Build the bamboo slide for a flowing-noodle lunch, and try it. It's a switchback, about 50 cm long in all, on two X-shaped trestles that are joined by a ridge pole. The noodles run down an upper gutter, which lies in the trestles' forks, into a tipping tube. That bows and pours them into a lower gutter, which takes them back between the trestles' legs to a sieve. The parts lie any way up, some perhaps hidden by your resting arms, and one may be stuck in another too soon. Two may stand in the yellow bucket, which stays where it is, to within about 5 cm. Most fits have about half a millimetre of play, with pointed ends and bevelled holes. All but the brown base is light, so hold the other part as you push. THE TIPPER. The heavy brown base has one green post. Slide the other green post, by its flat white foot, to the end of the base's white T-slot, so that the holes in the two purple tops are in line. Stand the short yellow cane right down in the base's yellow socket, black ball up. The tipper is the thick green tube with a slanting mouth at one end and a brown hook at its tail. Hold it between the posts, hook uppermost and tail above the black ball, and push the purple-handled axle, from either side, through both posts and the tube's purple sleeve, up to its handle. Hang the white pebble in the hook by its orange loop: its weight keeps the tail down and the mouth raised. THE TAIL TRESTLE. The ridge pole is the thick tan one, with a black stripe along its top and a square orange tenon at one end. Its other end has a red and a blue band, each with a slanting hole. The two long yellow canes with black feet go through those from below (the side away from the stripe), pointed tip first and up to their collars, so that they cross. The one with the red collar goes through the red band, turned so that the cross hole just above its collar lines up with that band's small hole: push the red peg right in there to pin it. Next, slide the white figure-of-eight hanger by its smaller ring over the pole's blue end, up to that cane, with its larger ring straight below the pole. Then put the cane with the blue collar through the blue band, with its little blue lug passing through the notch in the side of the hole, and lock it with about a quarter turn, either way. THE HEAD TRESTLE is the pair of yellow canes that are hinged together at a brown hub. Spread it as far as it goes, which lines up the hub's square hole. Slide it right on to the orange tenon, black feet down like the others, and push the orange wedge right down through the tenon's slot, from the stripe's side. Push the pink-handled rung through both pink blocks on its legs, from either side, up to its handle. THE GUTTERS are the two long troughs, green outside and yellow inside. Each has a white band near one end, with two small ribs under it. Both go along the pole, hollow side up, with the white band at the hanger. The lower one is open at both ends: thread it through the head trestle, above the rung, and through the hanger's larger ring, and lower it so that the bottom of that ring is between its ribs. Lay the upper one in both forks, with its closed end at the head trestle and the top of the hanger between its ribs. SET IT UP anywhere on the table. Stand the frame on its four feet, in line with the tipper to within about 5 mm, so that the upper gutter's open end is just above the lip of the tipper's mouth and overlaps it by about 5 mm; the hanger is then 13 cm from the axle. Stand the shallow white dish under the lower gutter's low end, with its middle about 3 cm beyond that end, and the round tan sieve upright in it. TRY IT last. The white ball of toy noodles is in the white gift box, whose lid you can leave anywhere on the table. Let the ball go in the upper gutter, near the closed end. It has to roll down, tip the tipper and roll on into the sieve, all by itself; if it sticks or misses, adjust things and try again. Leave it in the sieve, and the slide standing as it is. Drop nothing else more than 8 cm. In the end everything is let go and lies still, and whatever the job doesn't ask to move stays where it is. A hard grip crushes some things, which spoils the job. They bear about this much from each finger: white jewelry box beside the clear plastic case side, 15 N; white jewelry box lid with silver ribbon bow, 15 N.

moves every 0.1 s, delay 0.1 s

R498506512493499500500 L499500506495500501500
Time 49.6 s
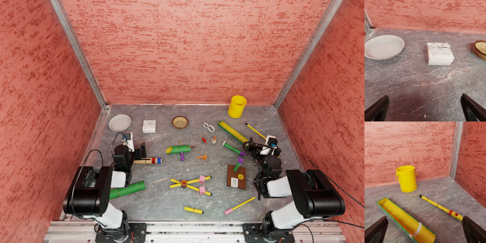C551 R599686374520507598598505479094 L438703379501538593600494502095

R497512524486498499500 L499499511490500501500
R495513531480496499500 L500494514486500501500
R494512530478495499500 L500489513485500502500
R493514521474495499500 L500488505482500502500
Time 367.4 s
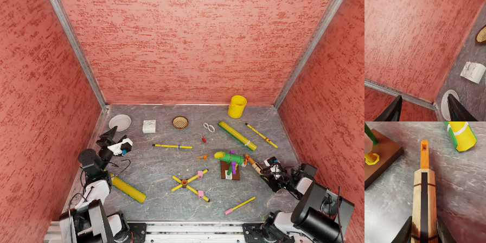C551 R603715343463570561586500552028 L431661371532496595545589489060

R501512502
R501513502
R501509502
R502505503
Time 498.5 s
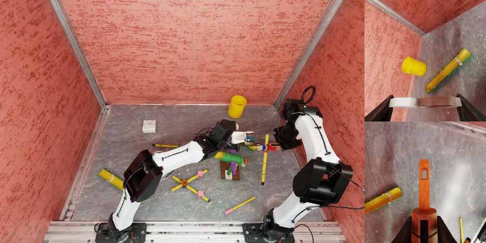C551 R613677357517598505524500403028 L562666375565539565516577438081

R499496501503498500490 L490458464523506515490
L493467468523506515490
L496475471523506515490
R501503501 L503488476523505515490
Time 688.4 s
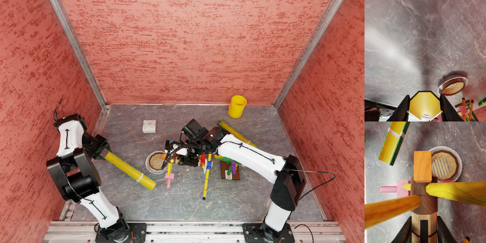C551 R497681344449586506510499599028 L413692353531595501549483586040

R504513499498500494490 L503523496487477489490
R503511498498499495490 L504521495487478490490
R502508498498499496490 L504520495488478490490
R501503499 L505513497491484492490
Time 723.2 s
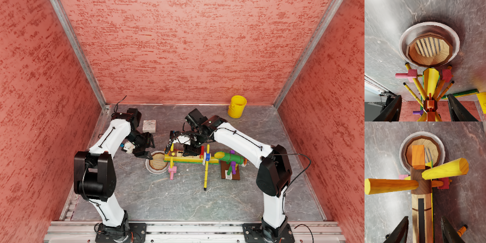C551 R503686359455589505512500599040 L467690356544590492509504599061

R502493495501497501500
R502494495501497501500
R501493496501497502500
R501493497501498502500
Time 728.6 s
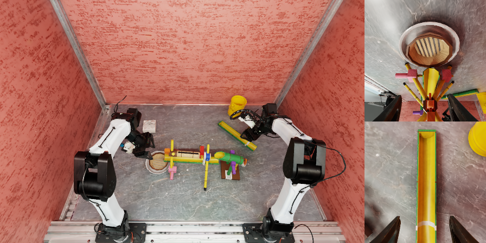C551 R587701395469587539575497567061 L467690357544590492509504599061

R502513502
R501513501
R500513501
R500513501
R500513501
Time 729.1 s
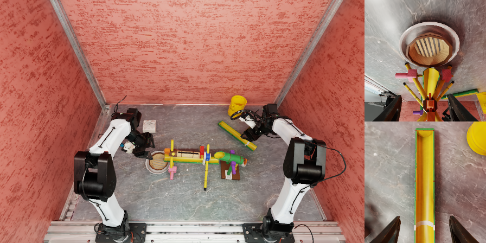C551 R588702395469587539575497566061 L467690357544590492509504599061

R500511500
R500506500
hold
hold
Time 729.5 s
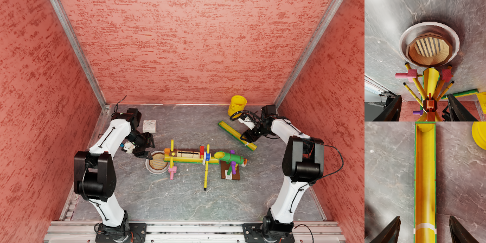C551 R588705395469588537575498566061 L467690357544590492509504599061

hold
hold
R496509503
R493517506
R494517505
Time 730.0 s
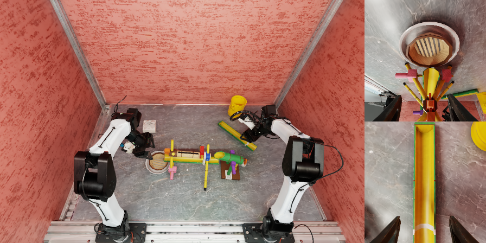C551 R588705396469587538575498566061 L467690357544590492509504599061

R493519506
R493515507
R493514508
R495511506
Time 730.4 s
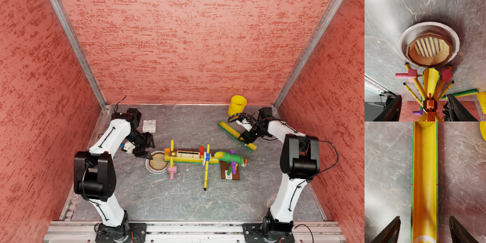C551 R586712398469587537575499567061 L467690357544590492509504599061

R497510505
R497508505
R497509504
R496510504
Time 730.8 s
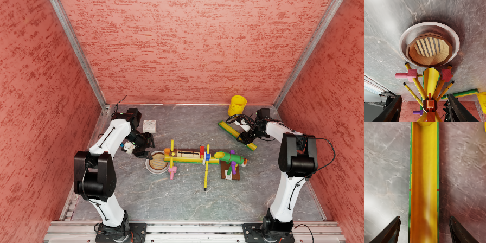C551 R586714399469587537575498566061 L467690357544590492509504599061

R496511503
R497511504
R497508503
R498505502
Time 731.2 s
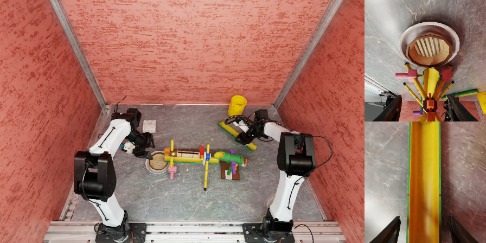C551 R585717400468587537575499567061 L467690357544590492509504599061

R499502501
R499501501500501500484
R499501500500501500484
R499501500499501500491
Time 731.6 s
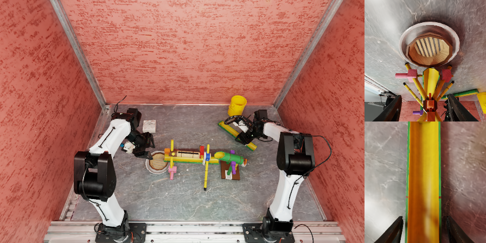C551 R584717400469587538575498566050 L467690357544590492509504599061

hold
hold
hold
R500500500500500499493
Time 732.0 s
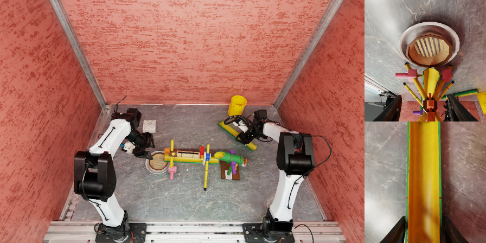C551 R584718400469587538575499566046 L467690357544590492509504599061

R500500500500500499493
hold
hold
hold
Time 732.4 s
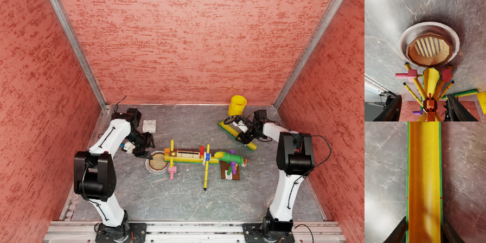C551 R584718400469587537575498566040 L467690357544590492509504599061

hold
R500500500500500500460
R500500500500500500460
R500500500500500500461
hold
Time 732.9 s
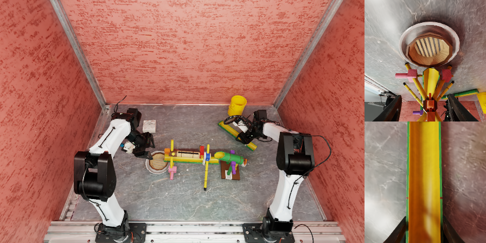C551 R584718400469587537575498566040 L467690357544590492509504599061

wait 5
R499491500 L499502503502502501500
R498482500 L499503506504505502500
R497474500 L498504509506507503500
R497466500501499500490 L497505511507508503500
R491456502502497501490 L496506515509509504505
R484447502504495501490 L495506517511511505505
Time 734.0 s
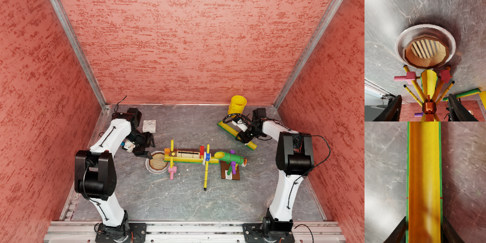C551 R583715399470589534575500566040 L467691359543590494515500599063

R485450502505495501490 L495505515509509505500
R481448499505494502490 L495505516510510505500
R480448497504494502490 L495505516510510505500
R479449497504494502490 L495505517510511505500
